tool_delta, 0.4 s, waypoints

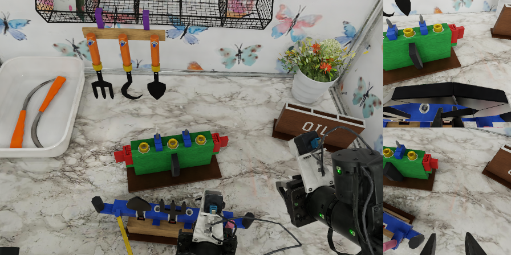R 218 499 243, -23 71 67, 95 0 33, 35. L 66 574 203, 8 47 88, 100 1 -10, 12. Camera 698, 5 80 60, 100 -6 0

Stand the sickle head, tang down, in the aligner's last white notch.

R500500500500500500501 L493501504501500503488
